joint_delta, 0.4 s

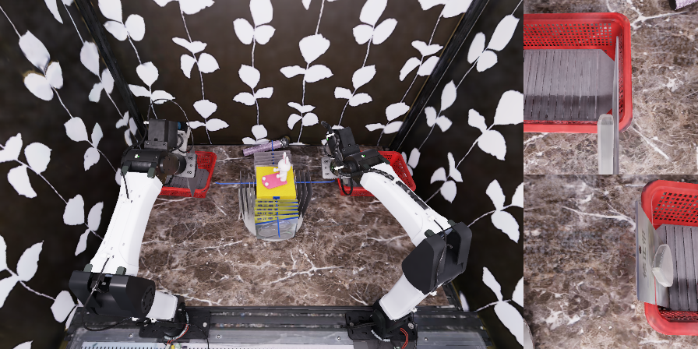R joints 23 97 94 -50 20 13, 426 -187 235, 65 -9 -75, 1 -99 13, 19. L joints -3 81 95 -61 -2 2, 373 282 301, 66 -1 -75, -7 -100 -5, 3. Camera -129 55 874, 63 0 -78, 1 -100 1

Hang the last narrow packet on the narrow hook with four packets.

R462539511551483445501 L437400389504461416497
